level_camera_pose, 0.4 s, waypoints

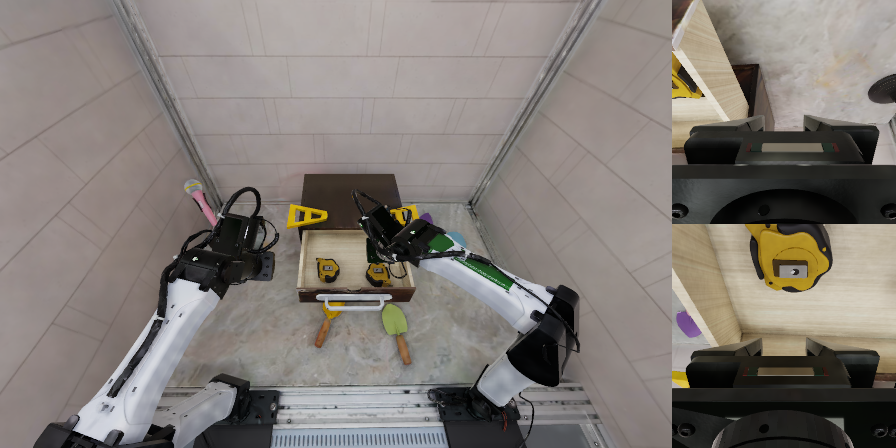R 132 594 401, 1 84 55, -100 3 -2, 41. L -189 563 336, 5 84 54, -100 1 8, 36. Camera 811, 0 77 64, 100 0 0
R533649350501584555400503498041 L453641334505584554400501508036

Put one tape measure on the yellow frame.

R533653350500585553400501499042 L453641334505584555400501508037
